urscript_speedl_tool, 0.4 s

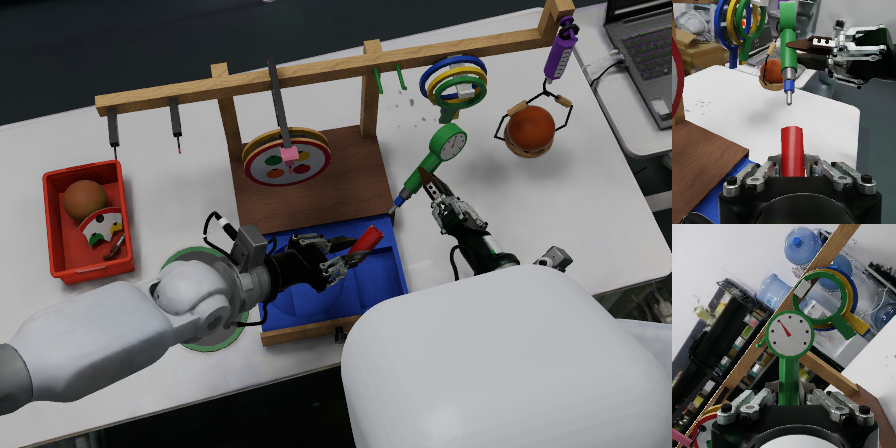R 133 1066 600, -47 8 88, 54 81 21, 22. L 38 1149 520, 77 46 45, 57 -18 -80, 25. Camera 1314, 0 90 44, 100 0 0

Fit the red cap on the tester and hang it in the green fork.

speedl(in_tool([0.000, 0.000, 0.000, 0.00, 0.00, 0.00]), a=5) # right
rq_move(255) # right
speedl(in_tool([0.029, -0.001, 0.010, 0.00, 0.06, 0.00]), a=5) # left
rq_move(255) # left
